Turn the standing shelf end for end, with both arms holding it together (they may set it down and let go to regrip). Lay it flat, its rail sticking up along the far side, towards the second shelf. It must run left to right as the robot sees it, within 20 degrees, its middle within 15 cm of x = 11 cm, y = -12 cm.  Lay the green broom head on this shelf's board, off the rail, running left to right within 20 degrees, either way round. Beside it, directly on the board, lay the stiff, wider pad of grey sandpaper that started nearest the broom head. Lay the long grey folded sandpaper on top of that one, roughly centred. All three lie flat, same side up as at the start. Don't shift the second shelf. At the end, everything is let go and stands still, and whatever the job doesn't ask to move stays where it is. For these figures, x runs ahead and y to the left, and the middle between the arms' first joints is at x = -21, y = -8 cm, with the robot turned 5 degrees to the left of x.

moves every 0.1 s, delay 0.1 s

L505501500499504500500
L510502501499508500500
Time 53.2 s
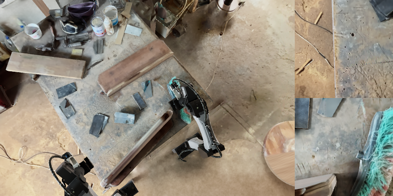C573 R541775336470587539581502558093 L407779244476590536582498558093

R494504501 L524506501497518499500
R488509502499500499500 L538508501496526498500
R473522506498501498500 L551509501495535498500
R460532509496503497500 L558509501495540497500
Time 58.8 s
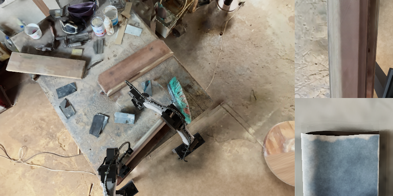C573 R482851356481594529584500554051 L462798246515598513572499431093

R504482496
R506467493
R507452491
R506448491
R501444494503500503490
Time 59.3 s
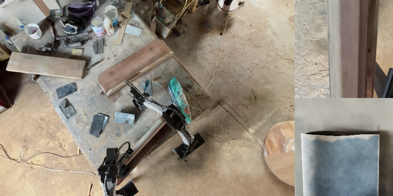C573 R485849353486596524584499554051 L462798246515598513572499431093

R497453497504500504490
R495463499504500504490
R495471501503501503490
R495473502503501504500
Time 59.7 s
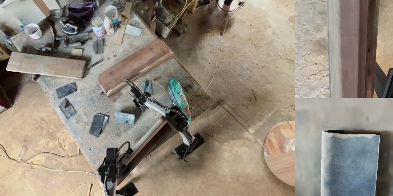C573 R486843352486596524584499554030 L462798246515598513572499431093

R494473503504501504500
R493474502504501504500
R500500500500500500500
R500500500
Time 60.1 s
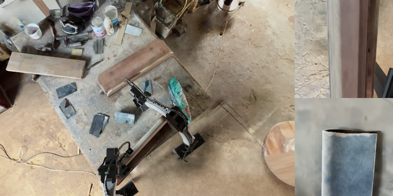C573 R486841352486596524584499554029 L462798246515598513572499431093

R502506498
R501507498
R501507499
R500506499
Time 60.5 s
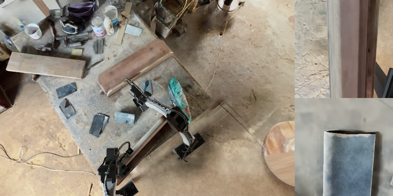C573 R486840352485596525584499554029 L462798246515598513572499431093

R500506500
R502508497499501499540
R504510495498501498540
R509515489495503497530
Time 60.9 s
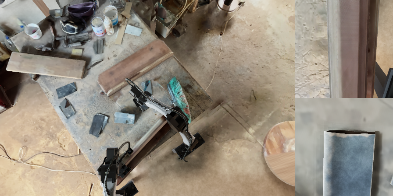C573 R486840352485596525584499553057 L462798246515598513572499431093

R513520484493504496511
R514528483493504496505
R512532485494503497500
R506528490496502498500
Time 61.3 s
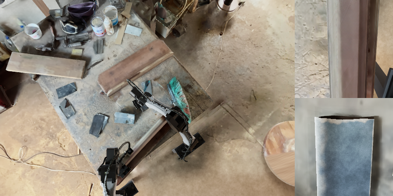C573 R489844349489597521586499551078 L462798246515598513572499431093

R501523495
R499521497
R500525496
R502527494497500499500
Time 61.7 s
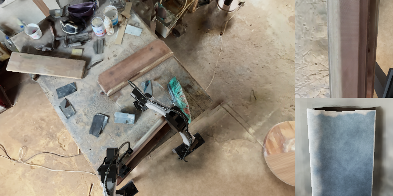C573 R489846349488597521587499550078 L462798246515598513572499431093

R502528494497500498500
R503523494497500498500
R502519495497500498500
R503517494497500498500
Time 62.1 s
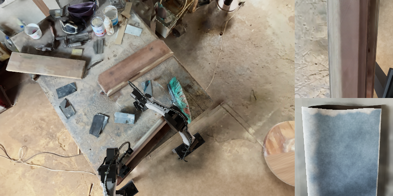C573 R489849349488597521587500550078 L462798246515598513572499431093

R503517494497500498500
R503517494497500498500
R503517494497500498500
R503515494497500498460
R502510496498500499460
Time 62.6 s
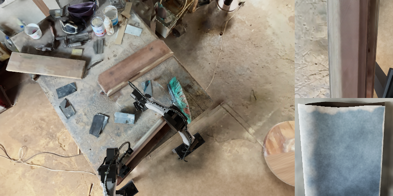C573 R489851349488597520587500550068 L462798246515598513572499431093

R504510495498500498470
R505510495498500498478
R505507495498500498478
R505504495498500498478
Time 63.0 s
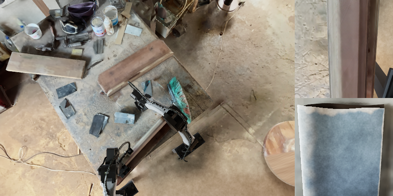C573 R489851349488597521587500550051 L462798246515598513572499431093

R505494495498500498490
R505485495498500498490
R506471493
R506457491
R504453493
R501450495
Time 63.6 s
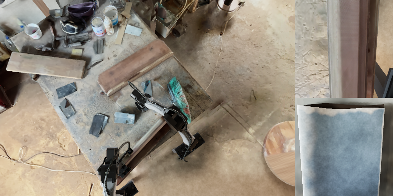C573 R491849346492598517587498550051 L462798246515598513572499431093

R498458498503500503490
R498468500503500503490
R497475500502500503490
R497476502503500503490
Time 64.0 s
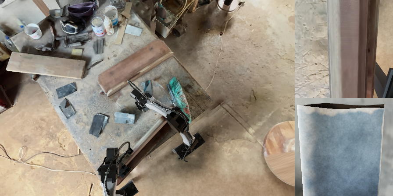C573 R491843345492598516587498550051 L462798246515598513572499431093

R496476503503500504490
R495476504503500504490
R495478503503500504490
R496483502503500503490
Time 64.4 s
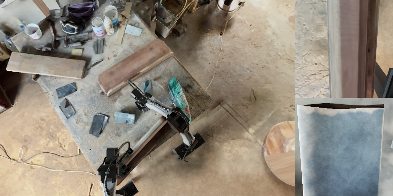C573 R491841345492598517587499549051 L462798246515598513572499431093

R499492501
hold
R501504500
R500504500
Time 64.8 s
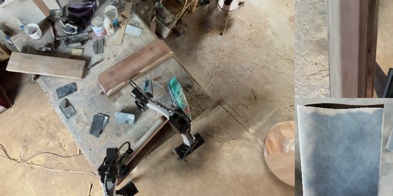C573 R491837346489598519587500549051 L462798246515598513572499431093

R500504500
R500503500
R500503500
R500503501
R501503501
R501503501
R501503501
R501503501
R501503501
R501503501
R501503501
R500503500
R500503500
R503502508500502500490
R505500516500504500490
R510496538500510500490
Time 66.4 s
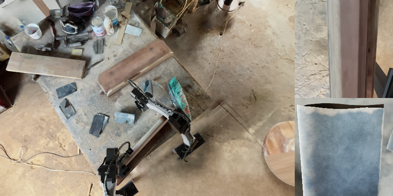C573 R491838346490598519587499549051 L462798246515598513572499431093

R515492558500516501490
R522497572500521501490
R527505572499523499490
R522522546498516498490
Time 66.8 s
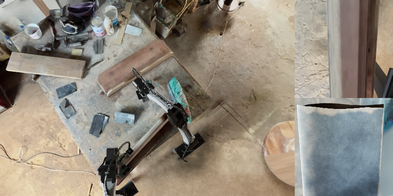C573 R492836362490597522593501538051 L462798246515598513572499431093

R514536521497510498490
R509533501497504498490
R500525496
R498517499
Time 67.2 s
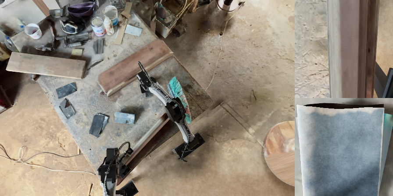C573 R500846375496598521597499523051 L462798246515598513572499431093

R497513500
R497509499
R499507498
R499505497
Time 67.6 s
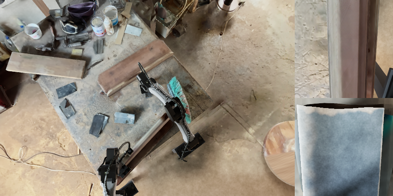C573 R499848376495597523597500523051 L462798246515598513572499431093

R500505496
R500505496498500499520
R500506496498500499520
R500505496498500499516
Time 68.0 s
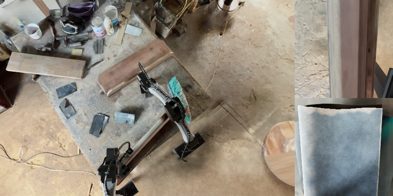C573 R499849376495597523597500523061 L462798246515598513572499431093

R500503497
R500490498
R501480498
R500453500502500502500
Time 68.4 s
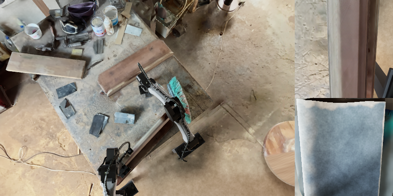C573 R499849375496598521597499523069 L462798246515598513572499431093

R498430502505500504500
R498408502509500508511
R498390502513500511511
R501382497516502513514
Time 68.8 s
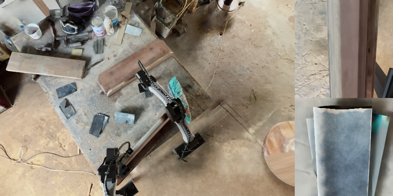C573 R499840375495598522597499523075 L462798246515598513572499431093

R503383493516503513508
R513402471510512510509
R522419454504520506505
R533446433496529502500
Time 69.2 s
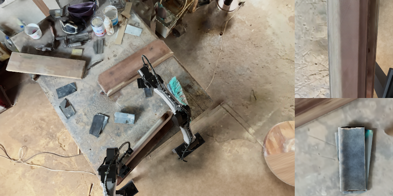C573 R498806372485592537598509518091 L462798246515598513572499431093

R540466422491535500500
R546482417490539500500
R548489417492542501500
R548489419498544505500
